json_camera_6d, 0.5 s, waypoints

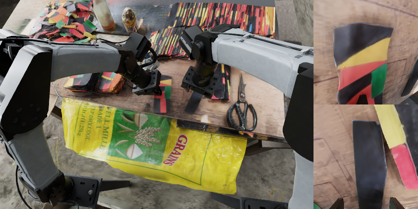R 142 -42 603, 6 41 91, 88 41 -24, 56. L 10 -44 634, 58 39 72, 81 -15 -57, 0. Camera 576, -7 -40 -91
{"right": {"position": [0.142, -0.042, 0.603], "rotation": [0.475, -0.814, 0.334, 0.878, 0.414, -0.238], "gripper": 0.056}, "left": {"position": [0.010, -0.044, 0.634], "rotation": [0.111, -0.910, 0.400, 0.806, -0.153, -0.572], "gripper": 0.000}}

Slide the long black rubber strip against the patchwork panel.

{"right": {"position": [0.146, -0.028, 0.620], "rotation": [0.473, -0.813, 0.341, 0.879, 0.408, -0.247], "gripper": 0.056}, "left": {"position": [0.008, -0.038, 0.636], "rotation": [0.112, -0.903, 0.415, 0.816, -0.155, -0.557], "gripper": 0.000}}
